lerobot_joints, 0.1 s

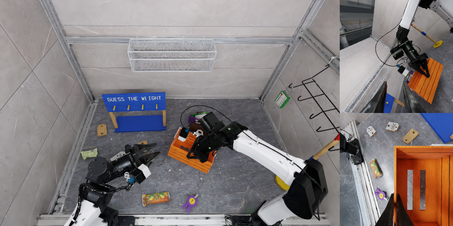R joints 38 89 73 -52 -27 -20, 237 -28 176, 0 57 -82, 89 -37 -26, 3. L joints -20 34 21 24 45 47, 184 111 326, 40 -90 17, -46 -36 -81, 30. Camera -121 65 891, 64 -1 -77, -1 -100 1
{"right_j1.pos": 37.7, "right_j2.pos": 88.6, "right_j3.pos": 73.5, "right_j4.pos": -51.7, "right_j5.pos": -26.6, "right_j6.pos": -20.3, "right_grip.pos": 3, "left_j1.pos": -20.1, "left_j2.pos": 34.0, "left_j3.pos": 21.4, "left_j4.pos": 24.3, "left_j5.pos": 44.7, "left_j6.pos": 47.4, "left_grip.pos": 33}

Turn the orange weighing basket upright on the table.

{"right_j1.pos": 38.4, "right_j2.pos": 86.6, "right_j3.pos": 68.9, "right_j4.pos": -52.7, "right_j5.pos": -22.0, "right_j6.pos": -35.2, "right_grip.pos": 0, "left_j1.pos": -20.1, "left_j2.pos": 34.0, "left_j3.pos": 21.4, "left_j4.pos": 24.3, "left_j5.pos": 44.7, "left_j6.pos": 47.4, "left_grip.pos": 31}
